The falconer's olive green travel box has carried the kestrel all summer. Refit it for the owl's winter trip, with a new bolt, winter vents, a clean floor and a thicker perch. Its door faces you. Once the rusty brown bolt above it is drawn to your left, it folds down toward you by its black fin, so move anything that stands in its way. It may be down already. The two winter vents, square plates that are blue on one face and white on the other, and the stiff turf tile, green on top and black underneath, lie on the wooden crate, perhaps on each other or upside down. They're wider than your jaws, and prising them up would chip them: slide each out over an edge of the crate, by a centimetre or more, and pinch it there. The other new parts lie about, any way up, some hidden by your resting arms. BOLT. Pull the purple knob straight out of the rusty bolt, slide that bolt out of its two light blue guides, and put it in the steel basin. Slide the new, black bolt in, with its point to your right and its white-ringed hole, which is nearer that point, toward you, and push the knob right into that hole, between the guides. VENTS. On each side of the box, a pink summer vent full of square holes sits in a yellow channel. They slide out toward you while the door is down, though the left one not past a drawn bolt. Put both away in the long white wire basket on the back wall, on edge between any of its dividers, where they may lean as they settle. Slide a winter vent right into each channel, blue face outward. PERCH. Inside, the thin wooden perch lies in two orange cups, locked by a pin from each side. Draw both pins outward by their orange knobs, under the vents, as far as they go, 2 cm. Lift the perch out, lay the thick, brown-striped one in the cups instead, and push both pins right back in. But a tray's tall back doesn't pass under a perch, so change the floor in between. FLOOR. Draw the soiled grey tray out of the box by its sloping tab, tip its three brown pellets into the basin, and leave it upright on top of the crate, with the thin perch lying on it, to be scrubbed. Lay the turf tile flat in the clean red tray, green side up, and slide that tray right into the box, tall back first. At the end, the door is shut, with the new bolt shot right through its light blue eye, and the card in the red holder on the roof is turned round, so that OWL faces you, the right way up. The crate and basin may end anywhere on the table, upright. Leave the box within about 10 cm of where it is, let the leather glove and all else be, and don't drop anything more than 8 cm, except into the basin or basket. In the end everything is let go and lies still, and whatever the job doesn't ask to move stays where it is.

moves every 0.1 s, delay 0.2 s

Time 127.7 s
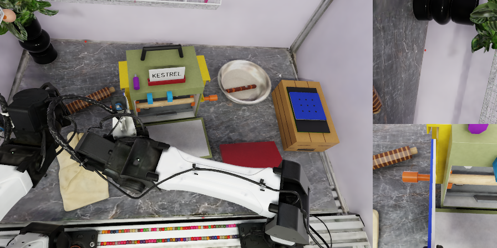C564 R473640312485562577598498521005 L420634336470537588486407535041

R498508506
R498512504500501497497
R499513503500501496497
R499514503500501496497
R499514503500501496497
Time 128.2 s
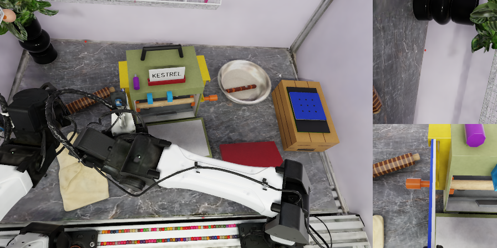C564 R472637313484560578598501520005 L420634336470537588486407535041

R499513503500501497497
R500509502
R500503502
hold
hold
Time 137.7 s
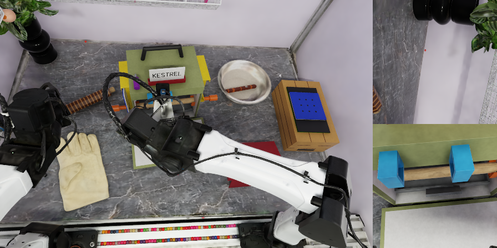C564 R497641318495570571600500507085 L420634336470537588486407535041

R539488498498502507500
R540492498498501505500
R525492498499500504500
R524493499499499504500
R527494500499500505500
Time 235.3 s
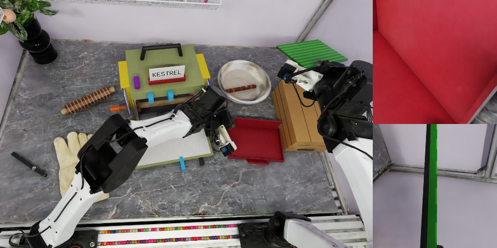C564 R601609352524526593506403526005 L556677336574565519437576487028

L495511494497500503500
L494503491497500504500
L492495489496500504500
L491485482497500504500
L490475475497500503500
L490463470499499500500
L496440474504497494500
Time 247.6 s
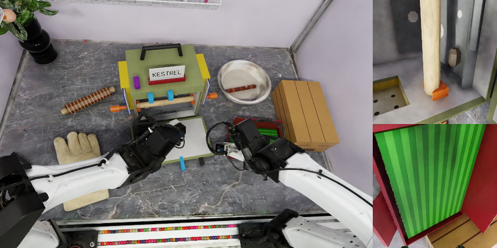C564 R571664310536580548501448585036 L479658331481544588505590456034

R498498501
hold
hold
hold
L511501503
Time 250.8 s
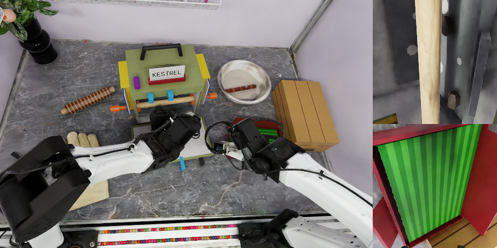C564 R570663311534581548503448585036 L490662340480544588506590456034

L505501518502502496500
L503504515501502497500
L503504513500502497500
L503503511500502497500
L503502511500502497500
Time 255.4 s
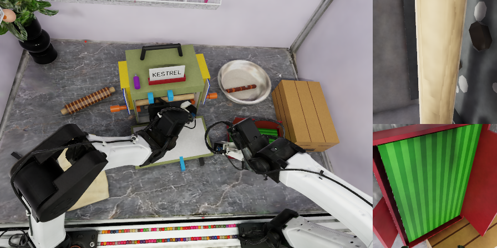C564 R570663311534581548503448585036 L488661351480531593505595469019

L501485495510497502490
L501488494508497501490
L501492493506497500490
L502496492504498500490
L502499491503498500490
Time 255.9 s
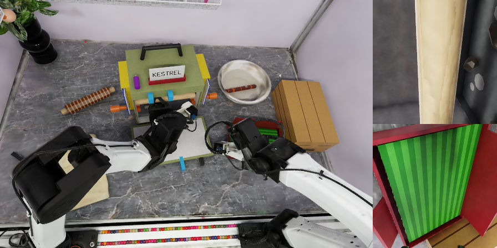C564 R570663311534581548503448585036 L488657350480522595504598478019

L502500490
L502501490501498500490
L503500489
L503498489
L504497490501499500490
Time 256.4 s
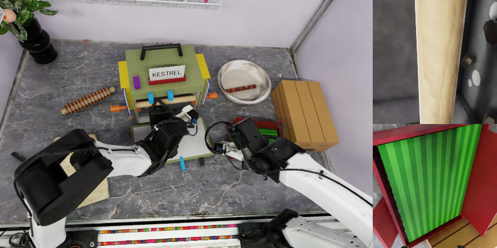C564 R570663311534581548503448585036 L489657347480520596503598480019

L503497492
L502496495
L501495496
L502494497
L502494497
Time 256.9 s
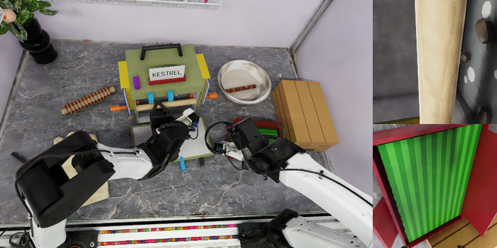C564 R570663311534581548503448585036 L489658344479520596502598480019

L502494497
L502494498
L501495499
L501495500
L500495500
L501495500
L501496500
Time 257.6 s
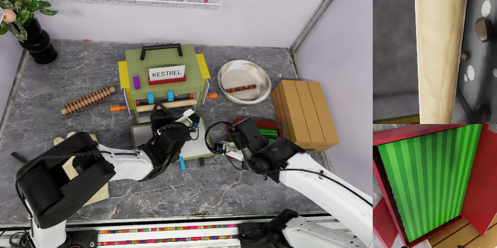C564 R570663311534581548503448585036 L489658344478519596502598481019

L501497501
L501498501
hold
hold
hold
L501499501
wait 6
L501500485500499499490
L501500470500498499490
L500501471
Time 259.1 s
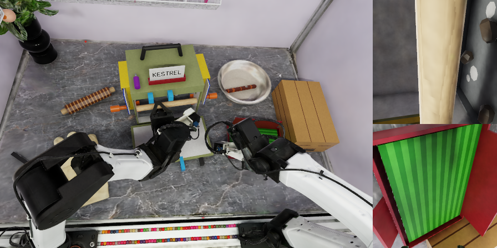C564 R570663311534581548503448585036 L490657344478519596503598481019

L499504465497499501490
L495507462495498502490
L491509465494498504490
L485509467488499504490
L477511471482500505490
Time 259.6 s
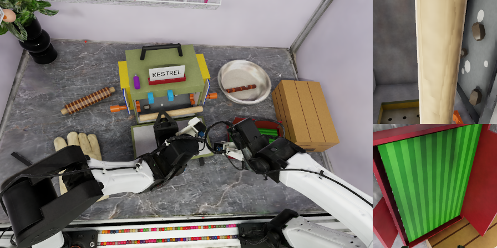C564 R570663311534581548503448585036 L493654334480520596507598481019

L467511474476501505490
L465509477473503504490
L461511480471504504490
L457513483470505505490
L454514485468505506490
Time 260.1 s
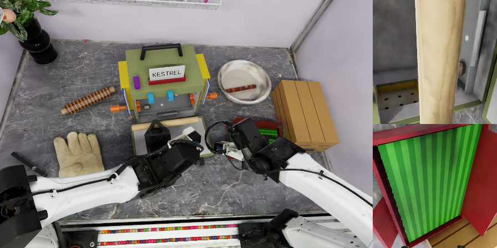C564 R570663311534581548503448585036 L489651323484535592508594466019

L454513486468506506490
R486499506501498502484 L458513487470507506490
R471498511503497505484 L463512487472508505490
R460497516505496507492 L467512487474509505490
R453493520506495508500 L468510488474510504490
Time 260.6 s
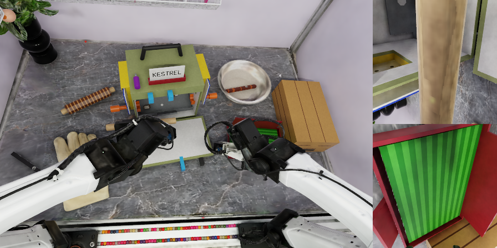C564 R568664311533581549502448585025 L471648320487564576509577437019

R451491521507495508500 L468508489474510504490
R454491519506495508500 L470507489476510503490
R454491517505495507500 L471506488476510502490
R454490517505495507500 L471507486475511502490
R454490516505494507500 L472506487476510501490
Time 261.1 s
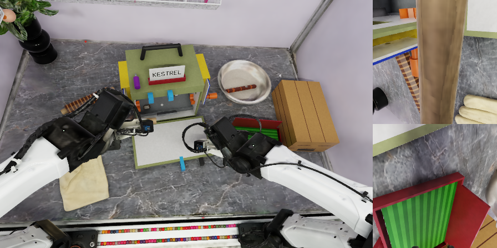C564 R553663315524580555497445583021 L458647320490579560507561421019

R453491517505494507500 L474506486475512501490
R453492517504493506500 L476509485474513500490
R452492517504492506500 L478511484473514500490
R451493518505492507500 L479511484474513499490
R450494519505491507500 L480510484474513498490
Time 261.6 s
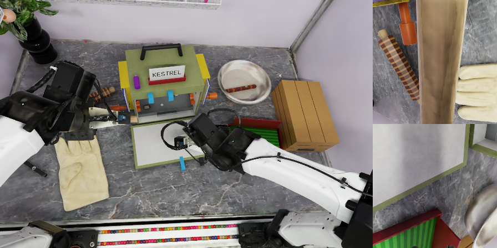C564 R536660320514579560491440580021 L444643320494590542503543410019

R449495520504491507500 L481509484475512498490
R448498522504490508500 L489511484479510498490
R450500522504490508500 L498513483484509498490
R455502521504491508500 L503514483487507498490
R464501517504493507500 L504513486489505498490
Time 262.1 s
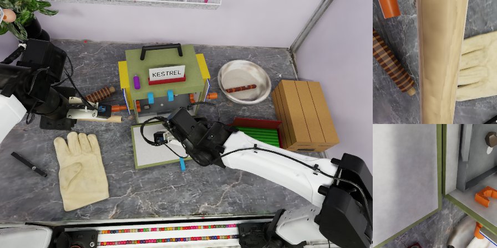C564 R519659326503576565487436576021 L434641320497597526496526403019

R470502517504493507500 L504512489490504498490
R474503517503494506500 L504512490491503498490
R476504518503494506500 L503510492492503498490
R479505518502495505500 L502506494495502499490
R481503516503496505500 L501503496
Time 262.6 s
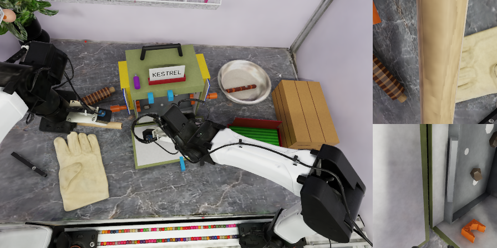C564 R511661330496574567484434573021 L435643318499598520492520402019

R483501516503497505500
R484501516503497505500
R485501516502497505500
R485501515502497505500
R487500513502498505500
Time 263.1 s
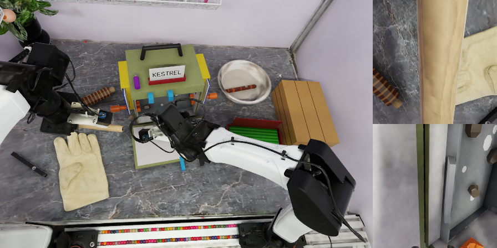C564 R506664333491573567482432571021 L436644316501599516490516402019

R488499511502499505500
R490498510501499504500
R491499509501499503500
R492499508501499503500
R492499508501499503500
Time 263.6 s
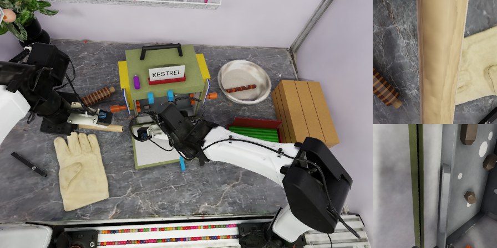C564 R505665334488573568482431570021 L436644316501599516490516402019

R493499507
R495498505
R497499502
hold
hold
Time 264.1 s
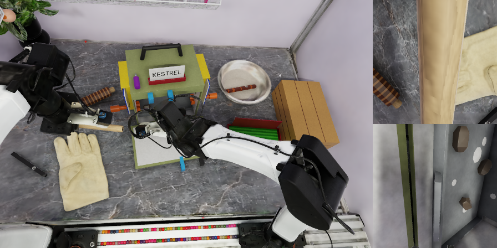C564 R503665336486572568483430570021 L436644316501599516490516402019

hold
hold
R498506507501501500500
R496511513502501501500
R496510514
R498510513
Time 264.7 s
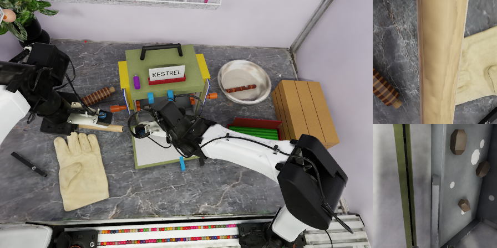C564 R502666337486571568484430570021 L436644316501599516490516402019

R497506512
R496503510
R497504509
R498504507
R498503505
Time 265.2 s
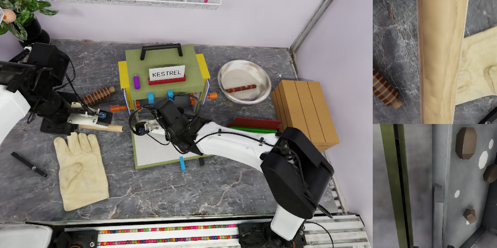C564 R502671341486571569484430569021 L436644316501599516490516402019

R499503506500500500500
R498504506
R499503505
R499504505
R499504506
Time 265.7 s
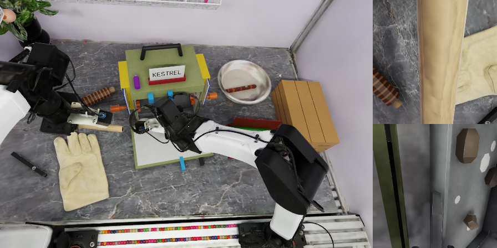C564 R501672343486571569484429569021 L436644316500599516490516402019

R499503505
R500501503
hold
hold
hold
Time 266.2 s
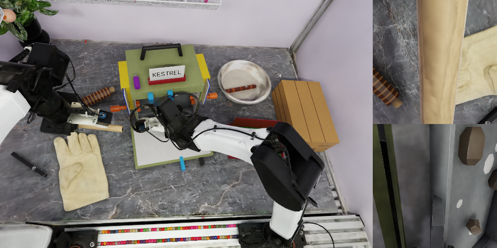C564 R501674345486571569484430569021 L436644316500599516490516402019

R500499501500501500480
R500499501500501500480
R500500500500501500493
R501503498
R501501499
R502501499
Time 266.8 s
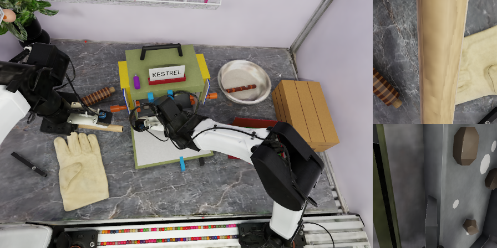C564 R501673345486571569485429569006 L436644316500599516490516402019

R502501499
R502501499
R502501500
R502501500
R502501500
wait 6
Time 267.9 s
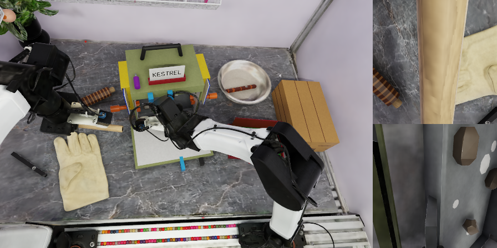C564 R501673345487570570485429569006 L436644316500599516490516402019

R501501496
R502500494
R503500491499501499496
R504500492
R505499489
R505498487
R505498487
R505497485
R505497484499499500496
R505496484
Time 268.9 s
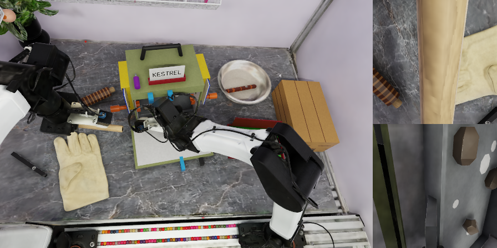C564 R501673344488570570486429569006 L436644316500599516490516402019

R505496484
R504495485499498500496
R504495486
R503495488
R502495491
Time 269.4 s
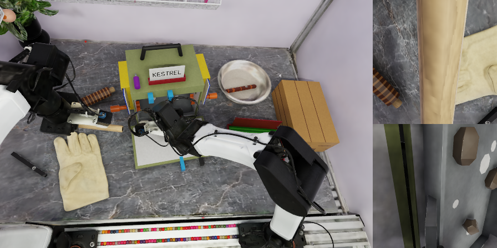C564 R502673341487570570486429569006 L436644316500599516490516402019

R502495492
R502495492
R502495492
R502495494
R501496497
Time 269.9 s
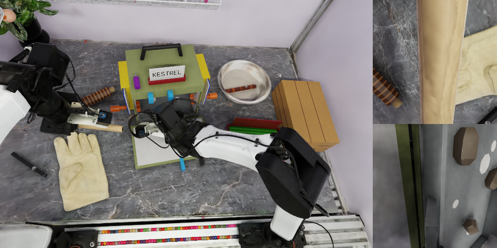C564 R502673339487571570486429569006 L436644316500599516490516402019

R500497499
R499497501
R499497501
R499497501
R499497501
R499498502
R499498502
R499498502
R499498502
R499498502
R499498502
R499498502
R499498502
R499498502
R499498502
R499498501
R499498501
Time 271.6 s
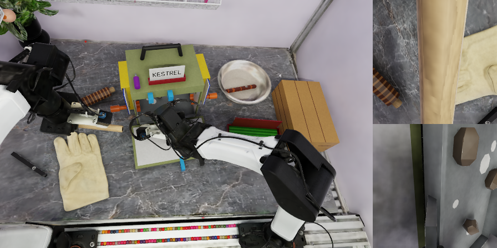C564 R503673338487572569485430570006 L436644316500599516490516402019

R499498501
R502497487
R506496472501502501496
R506496473
R506496469501503501496
R508497468501504501496
R507499472500503500496
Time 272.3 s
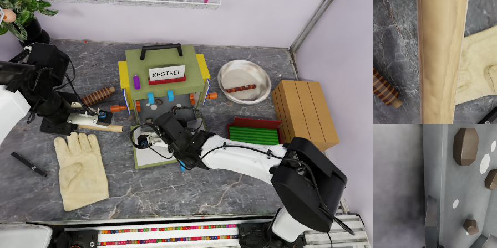C564 R504672331486571569484430569006 L436644316500599516490516402019

R508499469500503500496
R509499467500504500496
R509500471500504499496
R510500467499504499496
R511500465499504499496
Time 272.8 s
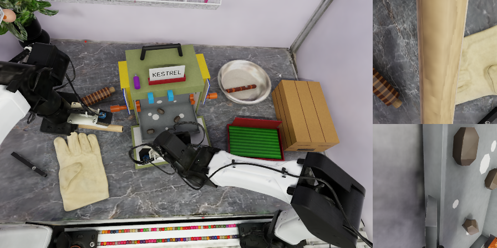C564 R507670319486570570484429569006 L436644316500599516490516402019

R511502470499503499496
R514499468499503498496
R516495467500504498496
R518495468500504497496
R529491476499506496496
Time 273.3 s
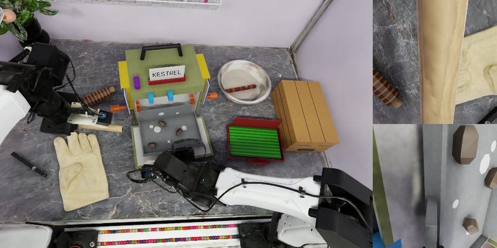C564 R509669306485571569485429569006 L436644316500599516490516402019

R541490487499508495496
R550489492498509494496
R552487493499509495496
R552487494498510495496
R553488494498511495496
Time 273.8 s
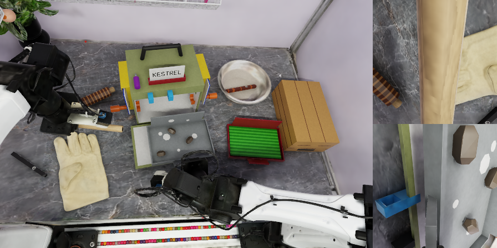C564 R518662298485571569488430570006 L436644316500599516490516402019

R553488494498511495496
R554489494498512495496
R554489494498512495496
R554488497498511495496
R553488499497510494496
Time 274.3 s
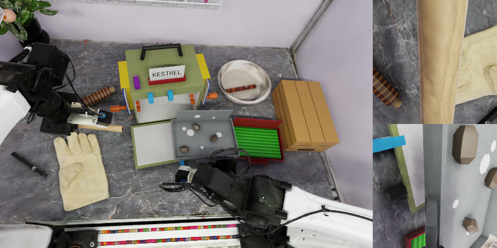C564 R534653297490571570498430571006 L436644316500599516490516402019

R548490500496508494496
R543484513497509498496
R538476527499510503496
R530472535500509505496
R518472537501505505496
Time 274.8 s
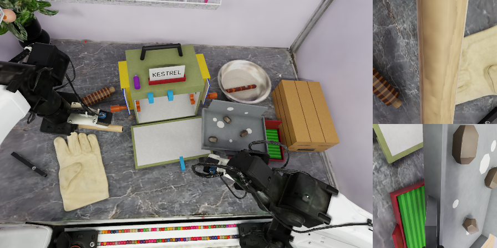C564 R553646300500571571512430570006 L436644316500599516490516402019

R508476537501502505496
R499484528501499504496
R499484531501500505496
R502484535501502506496
R506477542503504508496
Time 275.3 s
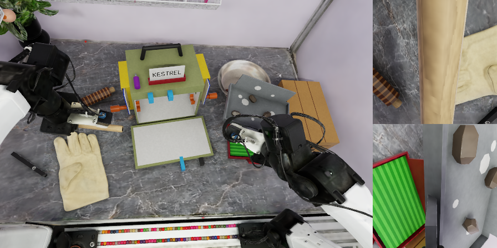C564 R564638312508570571525430567006 L436644316500599516490516402019

R502480534504503507496
R494483536503503509496
R490486540502504511496
R489486548502507513496
R484488550503507514496
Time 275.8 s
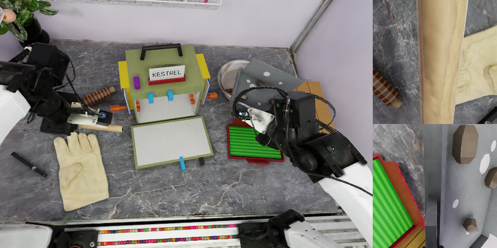C564 R568634322510570571533431564006 L436644316500599516490516402019

R476490548503505515496
R471492546503504514496
R468494545503503515496
R466496544502503517496
R464497542502502517496
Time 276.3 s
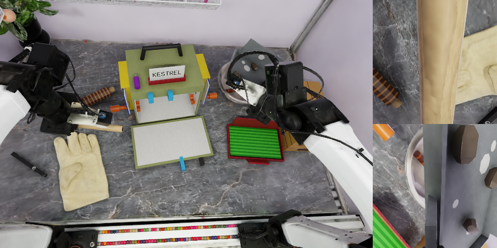C564 R563632340507572569546436562006 L436644316500599516490516402019

R469497540503502522496
R475498538503502526496
R484497531504503529496
R490495529504504531496
R493493524505504531496
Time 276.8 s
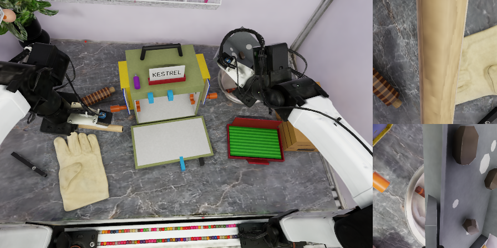C564 R554633352495572569560447560006 L436644316500599516490516402019

R492494520505503531496
R492497516504503531496
R493496514504503531496
R495491513505504531496
R496486513507504531496
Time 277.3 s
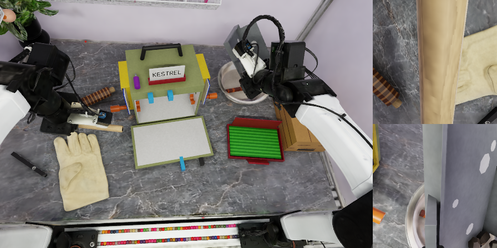C564 R556633358480566573579467552006 L436644316500599516490516402019

R497483511508504531496
R497479511509504531496
R498478510509505531496
R499478510510505530496
R501480509510505530496
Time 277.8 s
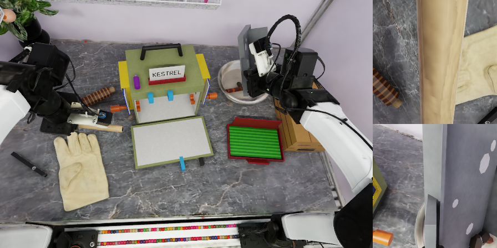C564 R558634360469557576590491543006 L436644316500599516490516402019

R503480508510506529496
R504481507511507529496
R505480506512507529496
R508480505513508528496
R511480505513510527496
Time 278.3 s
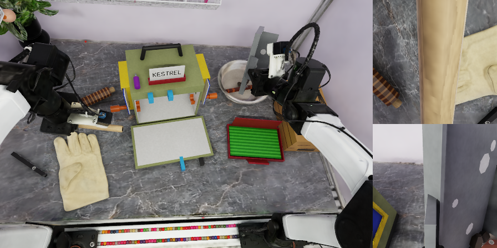C564 R561634361464541584593522529006 L436644316500599516490516402019

R511480504514510527496
R511480502515510526496
R512481501516511526496
R514482500517511525496
R513484499517511524496
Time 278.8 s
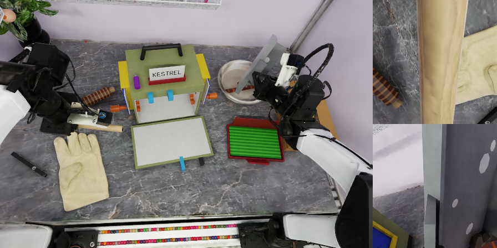C564 R565636361467524591586548518006 L436644316500599516490516402019

R512487498516511523496
R510493498514509520496
R508495498512508517496
R506495499511506514496
R503492500509504510496
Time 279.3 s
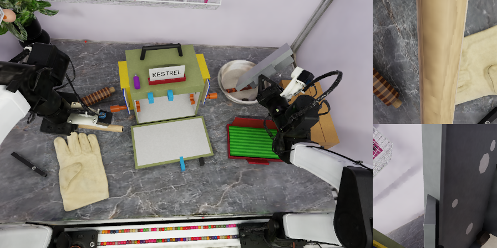C564 R569636358478506597573567513006 L436644316500599516490516402019

R501494500508503508496
R500497499507502508496
R499503498506502508496
R499507498505502508496
R498503500504501505496
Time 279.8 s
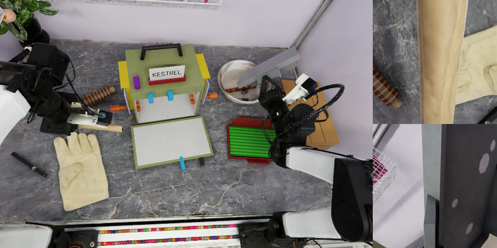C564 R572636357484497599566574513006 L436644316500599516490516402019

R498498501504501503496
R498496501504500502496
R497497501503499502496
R496499502503499501496
R496501502
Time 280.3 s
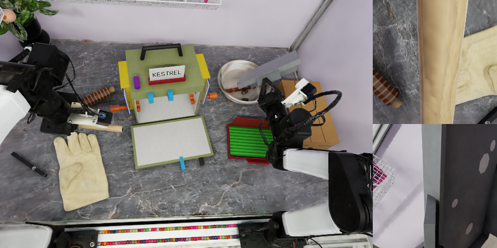C564 R572637357487494599563576512006 L436644316500599516490516402019

R496502502
R497501501
hold
hold
hold
